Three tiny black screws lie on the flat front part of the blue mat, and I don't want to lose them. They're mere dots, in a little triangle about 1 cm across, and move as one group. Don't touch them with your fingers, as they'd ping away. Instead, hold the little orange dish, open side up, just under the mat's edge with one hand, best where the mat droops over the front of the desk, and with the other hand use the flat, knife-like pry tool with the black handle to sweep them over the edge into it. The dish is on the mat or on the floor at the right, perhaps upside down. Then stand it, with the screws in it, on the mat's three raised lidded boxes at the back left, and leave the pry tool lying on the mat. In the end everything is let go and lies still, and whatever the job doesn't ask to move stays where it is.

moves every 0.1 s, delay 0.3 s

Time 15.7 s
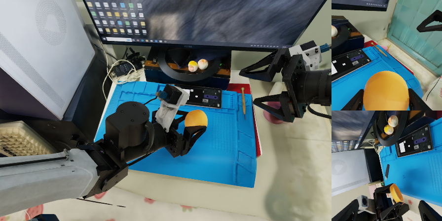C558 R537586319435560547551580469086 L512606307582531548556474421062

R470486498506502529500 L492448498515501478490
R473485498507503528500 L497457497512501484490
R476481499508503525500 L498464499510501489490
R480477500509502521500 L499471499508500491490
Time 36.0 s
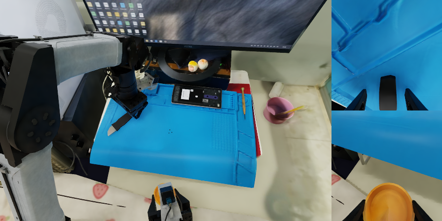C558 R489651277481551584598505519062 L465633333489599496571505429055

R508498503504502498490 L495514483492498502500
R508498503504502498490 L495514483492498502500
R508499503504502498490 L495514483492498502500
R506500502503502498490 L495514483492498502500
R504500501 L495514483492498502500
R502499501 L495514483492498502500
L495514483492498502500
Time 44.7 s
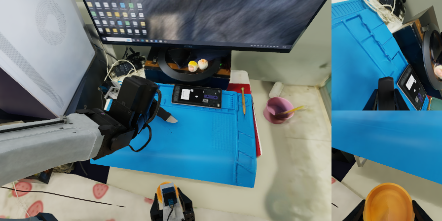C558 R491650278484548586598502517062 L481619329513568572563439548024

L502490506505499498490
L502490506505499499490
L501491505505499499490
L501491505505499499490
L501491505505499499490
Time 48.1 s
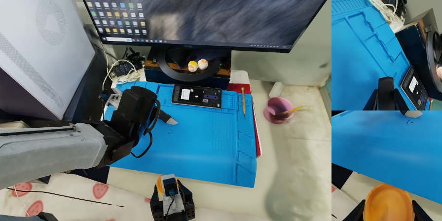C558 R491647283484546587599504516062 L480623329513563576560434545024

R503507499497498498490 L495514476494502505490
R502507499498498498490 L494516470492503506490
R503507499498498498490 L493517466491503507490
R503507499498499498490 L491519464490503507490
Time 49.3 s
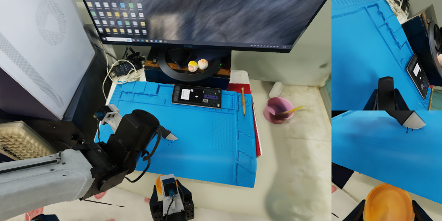C558 R491647283483546587598505517062 L480622315513563576561434545024

R504506499 L488519469492502508490
R504505499 L488520472492502508490
R504505499 L487520474492502508490
R504505499 L487520479492502508490
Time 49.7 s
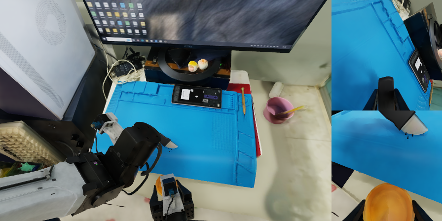C558 R491647283482547587598505517062 L480622309513563577561434544024

R504505499 L488520481492502508490
R504505499 L488520481492502509490
R504505499 L488521479492503509490
R503505499 L488521478492503509490
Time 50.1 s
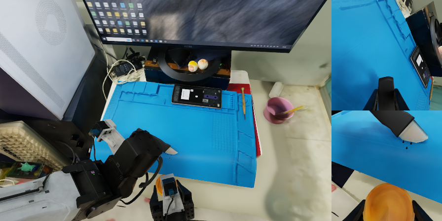C558 R491647283482547587598505517062 L479623305513563576560433544024

R502504499 L488521480492503509490
R501502500 L488519484492502509490
R500501500 L488518487493502508490
L488518487493503509490
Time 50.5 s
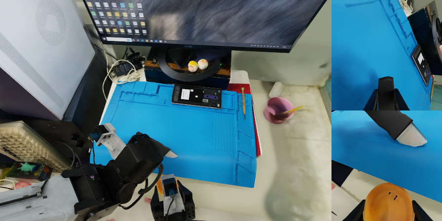C558 R492648283483548586598503518062 L479624302514563576560434545024

L488517488493503509490
L489517488493503509490
L489517488493503509490
L489517488493503509490
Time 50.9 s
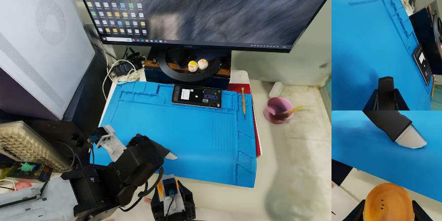C558 R492648283483548586598503518062 L479624302513564576560434545024

L489517488493503509490
L489517488493503509490
L489517488493503509490
L490516489494503508490
L490515490494503508490
L491513492495502508490
L491513492495502507490
L491512493495502507490
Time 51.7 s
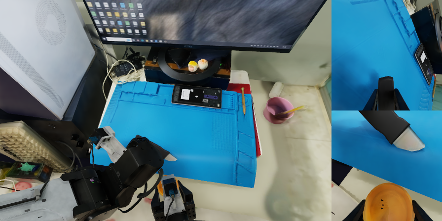C558 R492649283483548586598502518062 L478625301513564575560434545024

L491512493495502507490
R499500493 L494498498496501505490
R498500487 L496484504498501503490
R499499488 L498483505498500503490
R499493487 L505470516499498497490
R502487489501502502490 L511462523498497493490
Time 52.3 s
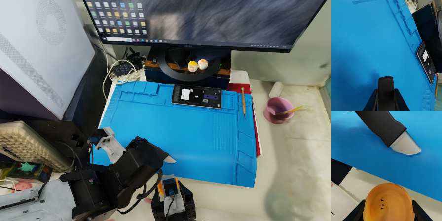C558 R492649282483549586598501518062 L477626299511568572565440547024

R503474492502502503490 L511467526492495492490
R502463496502502504490 L510477523486495493490
R505457499503503503490 L507491519481495496490
R509458500503502500490 L504500515478495496490
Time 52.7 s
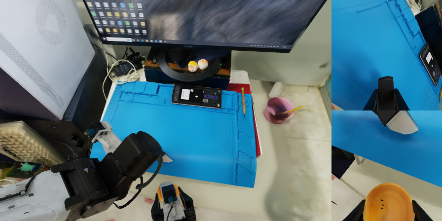C558 R492649278483551584598501520062 L477619303510572569563442552024

R513461500503502498490 L504501513477495496490
R513462500503502497490 L505500513477494495490
R513462500503502497490 L506499514477494494490
R511461499503501498490 L506499514477494494490
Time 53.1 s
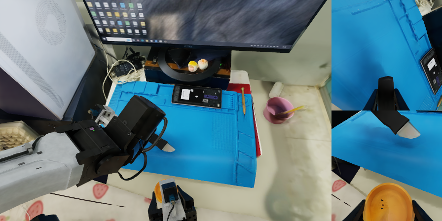C558 R491636277481550584598506519062 L477620309505586551560456567024

R508471499503501498490 L504500513477493495490
R506482499503501499490 L504500512477493495490
R504491500503501498490 L503501512477494496490
R502492500503501500490 L502501511476493496490
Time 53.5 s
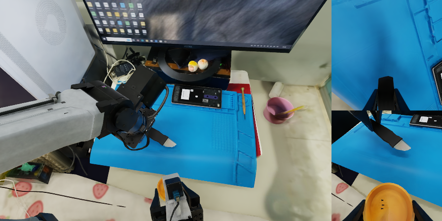C558 R494626277482550585598505518062 L478622313504596528556474579024

R500491500503501501490 L501506510478494497490
R499491500503501502490 L501511508480495497490
R499491500503501502490 L500508504486496497490
R498490500503501503490 L501507503492497497490
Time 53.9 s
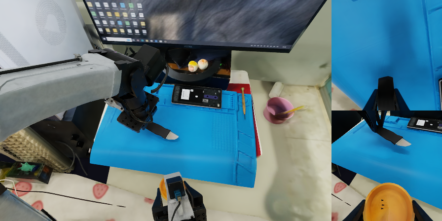C558 R495626277483551585598501518062 L479624318504600508550491586024

R498490500503501503490 L501505504497498497490
R498490500503501503490 L502505507
R498490500503501503490 L501507508
R498490500503501503490 L501508509501498499490
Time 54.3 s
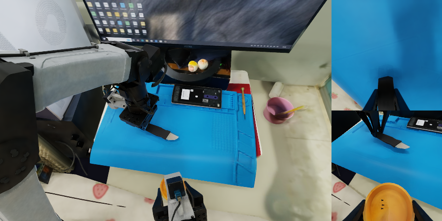C558 R496627277484551585598501518062 L479628318505600492548504587024

R498491500503501503490 L500509508502498499490
R498492500502501503490 L500510509502498499490
R498495500 L500509508502497499490
R499496500 L500506510502497498490
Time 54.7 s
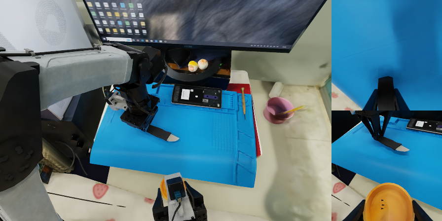C558 R495625277484549585598501518062 L479630317505599491549505587024

R499497500 L500504509502498498490
R499497500 L500502509502498499490
R499497500 L500501509502498499490
R498497500 L500501509502497499490
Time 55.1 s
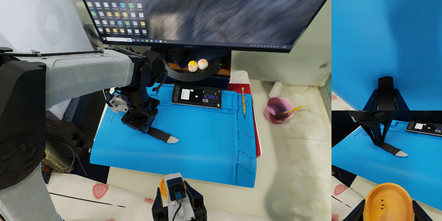C558 R495625277484549586598502517062 L479632317505599491549505587024

R498497500 L500501509502497499490
R498497500 L500501509502497499490
R499498500 L500501509502497499490
R499498500 L500501509502497499490
R499498500 L500501509502498499490
R499498500 L500501509502498499490
R499498500 L500501508
L500501508
L500501508
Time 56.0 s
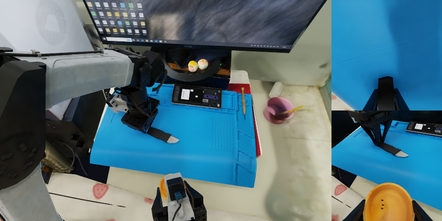C558 R495624277484548586598502517062 L479632317506599491549505587024

L500501508
L500501508
L500501508
L500501506
L499501506
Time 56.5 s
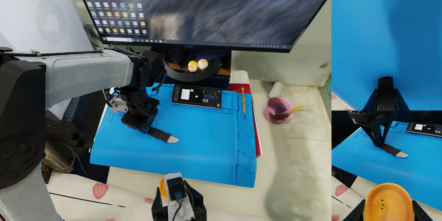C558 R495624277484548586598503517062 L479632317506599491548505587024

L499501507502499500521
L499501506502499500521
L499501506502499500519
L500500502
hold
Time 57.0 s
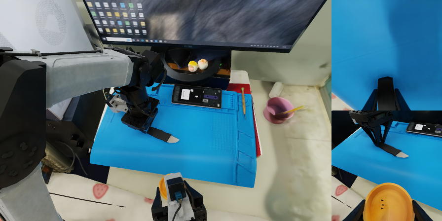C558 R495624277483548586598503517062 L479633319507599492547503588043

hold
R495500514 L498489498500501501500
R490499528 L497477497501502502500
R487500537 L495469496501503502500
R484503539499498499490 L489460489503508502500
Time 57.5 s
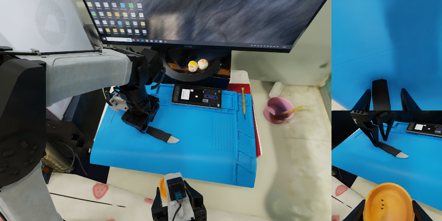C558 R495624277483548586598503518062 L479633319508599493547503588044

R480506536498496498490 L482453482505512502500
R477505536498495498490 L477450477506516503500
R475503537498495499490 L473452473505517504500
R475502538498494500490 L471458470503519505500
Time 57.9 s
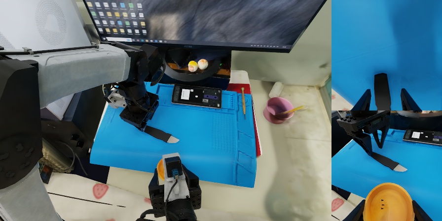C558 R494622291488546588599503512062 L478626319507600495550501586044

R477503538498494500490 L471462470502519506500
R477504538498494500490 L471462469503520506500
R477504539498494500490 L471461469504520506500
R477504538498494500490 L471461469504520505500
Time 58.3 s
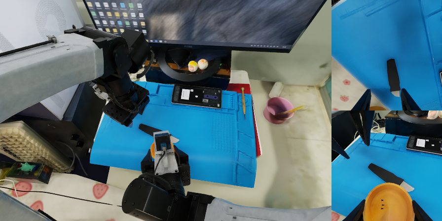C558 R489622302489546588599503510062 L472614315506600502561495579044

R478505539498495500490 L471461470504520505500
R478505539498495500490 L471462470503520506500
R479506538498495500490 L473463470503520506500
R480506538498495500490 L474461471504520506500
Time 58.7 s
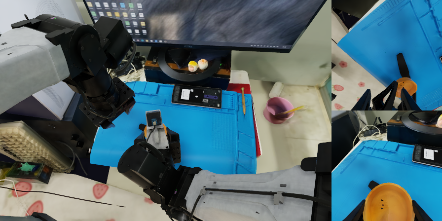C558 R485621315490546588599503510062 L465602309504600508573492568044

R481507539498495500490 L474458472505520505500
R481508539498495499490 L475457473506520504500
R482509540498495499490 L481469479504516504500
R482510540497495498490 L489482484502511503500
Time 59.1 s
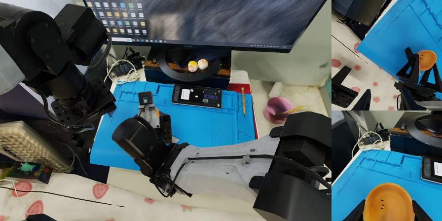C558 R479619327490546588599504509062 L458592302502599511583492555044

R484512537497495498490 L495492489500508503500
R484513538497495498490 L497494492500505502500
R484514539496495497490 L497494494501504501500
R485515538496495497490 L498494495501503501500
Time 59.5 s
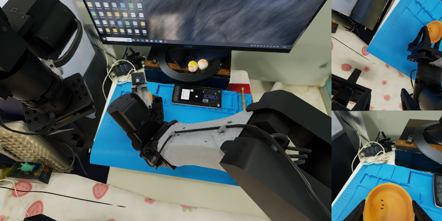C558 R474617343490544589599506509062 L453585297501599514589493544044

R487518535496496497490 L498494496502503501500
R490523529496496497490 L498494496502502501500
R491527524496495497490 L498494496
R494526517496495497490 L498494496
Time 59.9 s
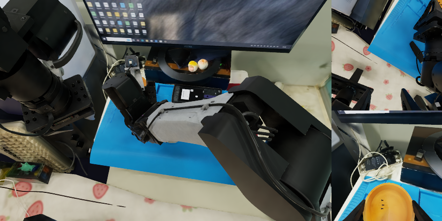C558 R469616355490544589600506508062 L452585297501599513590494543044

R496527511496495498490 L498494496
R497526508497496499490 L498494496
R497526507497496499490 L499494496
R498524507498496500490 L499494496
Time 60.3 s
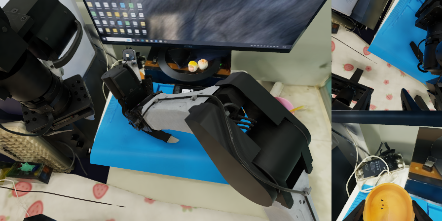C558 R468619361491545589600504508062 L452585297500599513590494543044

R498522507498496500490 L500495498
R498519507499496501490 L500496499
R497517506499496501490 L501497500
R496518506500496502490 L501497500
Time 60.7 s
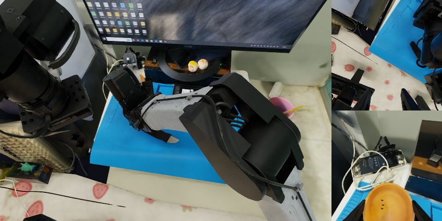C558 R468623361491547588600502509062 L452584296500599514590494542044

R497518506500496502490 L501497500
R497517505500496501490 L501497500
R498516505499496501490 L501497500
R498515504499496501490 L500497500
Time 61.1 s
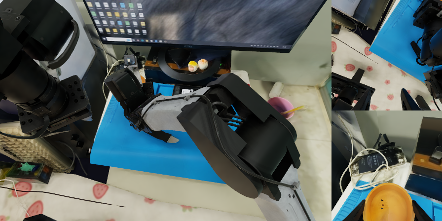C558 R468625362491547588600502509062 L452584296500599514590494542044

R498515504499496501490 L500497500
R498515504499496501490 L501498500
R499515504498496500490 L501498499
R499516504498496500490 L501498500
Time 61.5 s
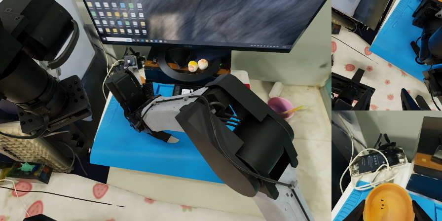C558 R467626362491546588600503509062 L452584296500599514590494542044

R499516504498496500490 L501498500
R499516504498497500490 L501498500
R499516504498497500490 L501498500
R499516504498497500490 L501498500
R499515504498497500490 L501498500
R499515504498497500490 L500498500
R499512503499497500490 L500498500
R499508503499497501490 L500498500
R499507503500497501490 L501498500
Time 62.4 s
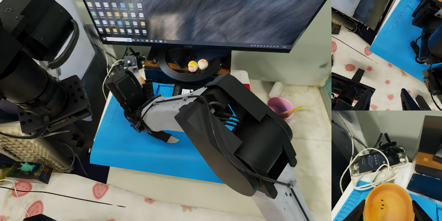C558 R467627362490547588600503509062 L452584296500599514590494542044

R499507503500497501490 L501498500
R499507503 L501498500
R499507503 L500498500
R499508502 L500498500
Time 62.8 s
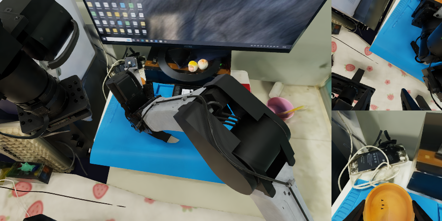C558 R467628362490547588599503510062 L452584296500599514591494542044

R499508502 L500498500
R499508502
R499508502
R499508502
R500508502
R501507501
R501504500
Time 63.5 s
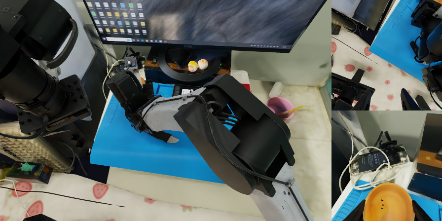C558 R467628363489547588599504511062 L452583296500599515591494542044

R500502499
R500502498
R501502498
R501502498
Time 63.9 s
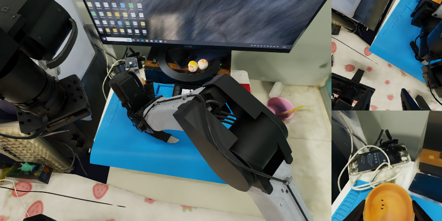C558 R467629363488547587599504512062 L452583296500599515591494542044

R501504498
R501505498
R501505498
R501505498
R501505498499500499523
R501504498499500499523
R501503498499500499521
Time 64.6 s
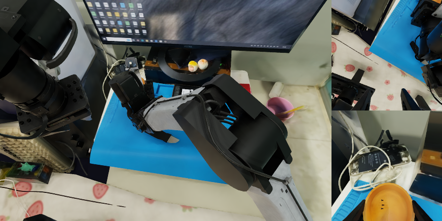C558 R466629363487547587599504512062 L452583296500599515591494542044

R501503498
R501503498
R501503498
R502495493
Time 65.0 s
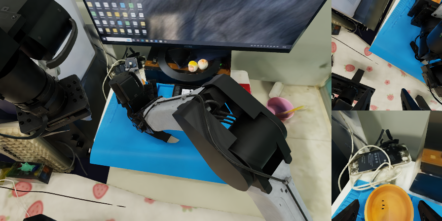C558 R466629363487547587599504512084 L452583296500599515591494542044

R503487489
R505477481
R505462476
R506450471
R503441468502501503500
R501453475502502503500
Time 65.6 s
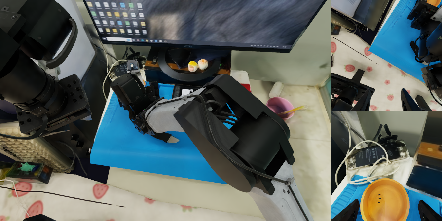C558 R469630361488549586599502512084 L452583296500599515591494542044

R502470485501502502500
R504487492
R506495494499503499500
R505494494
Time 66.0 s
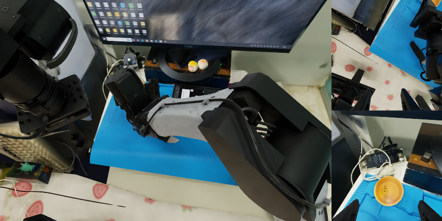C558 R468617354486547587599504514084 L452583296500599515591494542044

R504492495
R504491495
R504491495
R503491495
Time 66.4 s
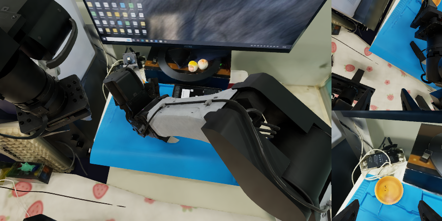C558 R469617353487548587599503514084 L452583296500599515591494542044

R503491495
R503491495
R503491495
R503491495
R502491496
R501489497
R500489499
R500491499
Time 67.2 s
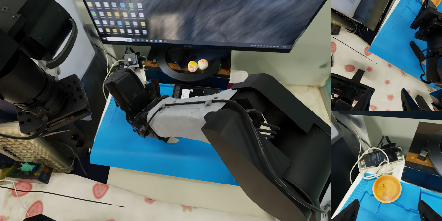C558 R470618353489549586599502512084 L452583296500599515591494542044

R500494499
R499494499
R499494499
R499493499
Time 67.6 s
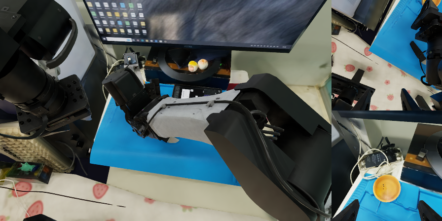C558 R470617352489549587599503511084 L452583296500599515591494542044

R499493499
R499493499
R499493499
R499493499
R499494499
R499496500
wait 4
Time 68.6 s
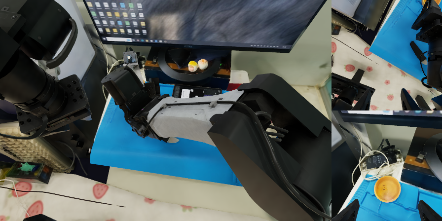C558 R470615352488548587599503511084 L452583296500599515591494542044

hold
hold
hold
hold
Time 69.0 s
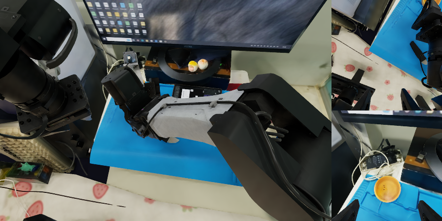C558 R470615352488548587599503511084 L452583296500599515591494542044

hold
hold
hold
hold
